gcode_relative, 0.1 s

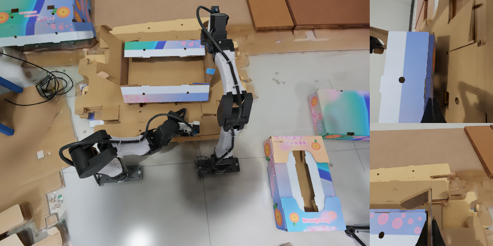R 558 -222 289, 84 -2 -55, -3 -100 -1, 3. L 241 -83 151, 79 -54 -28, -36 -6 -93, 0. Camera -151 -29 1017, 36 -6 -93, -8 -100 3

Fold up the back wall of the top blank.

T1 G91 G1 X0.0 Y0.0 Z0.0 A0.0 B0.0 C0.0 S0.0
T2 G91 G1 X3.8 Y0.1 Z-5.2 A0.8 B-0.2 C-0.1 S0.0
